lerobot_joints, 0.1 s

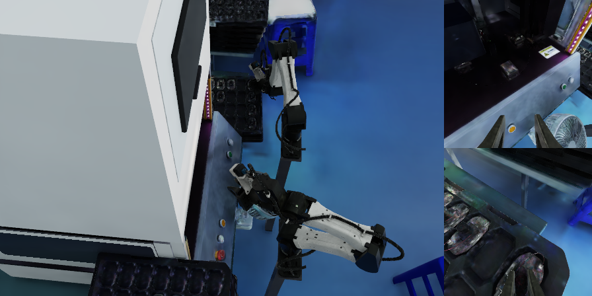R joints -76 156 56 61 -23 -16, 172 -659 -160, 55 -61 -58, -75 -66 -2, 13. L joints -21 28 32 -32 13 7, 208 110 215, 72 -51 -47, -58 -82 0, 32. Camera 186 736 1431, 5 -53 -85, -100 -10 0
{"right_j1.pos": -76.4, "right_j2.pos": 156.5, "right_j3.pos": 56.4, "right_j4.pos": 61.2, "right_j5.pos": -22.8, "right_j6.pos": -16.2, "right_grip.pos": 14, "left_j1.pos": -21.3, "left_j2.pos": 28.1, "left_j3.pos": 31.7, "left_j4.pos": -32.4, "left_j5.pos": 12.5, "left_j6.pos": 6.5, "left_grip.pos": 34}

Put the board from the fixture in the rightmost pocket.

{"right_j1.pos": -76.3, "right_j2.pos": 156.3, "right_j3.pos": 56.4, "right_j4.pos": 61.6, "right_j5.pos": -22.6, "right_j6.pos": -16.1, "right_grip.pos": 6, "left_j1.pos": -21.3, "left_j2.pos": 28.1, "left_j3.pos": 31.7, "left_j4.pos": -32.3, "left_j5.pos": 12.5, "left_j6.pos": 6.5, "left_grip.pos": 35}
